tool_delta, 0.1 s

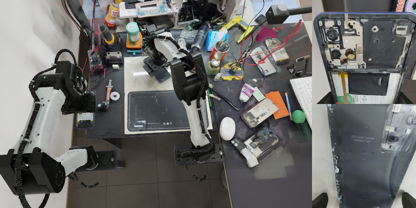R 8 839 456, 1 100 -4, 78 2 62, 93. L -291 732 223, 1 100 -1, 100 -1 6, 74. Camera 864, -1 95 32, 100 1 0

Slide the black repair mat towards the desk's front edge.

R469482474503499473501 L500500500500500500482
